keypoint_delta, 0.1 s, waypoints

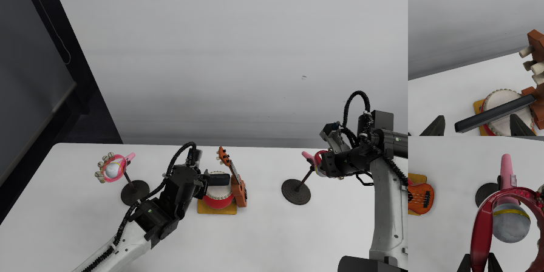R 361 538 358, -8 90 42, 99 3 13, 17. L -29 569 373, 24 41 88, 95 7 -29, 64. Camera 840, 0 74 67, 100 0 0

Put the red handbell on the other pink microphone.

R503503504517496510484494506 L500501500503500499495499501
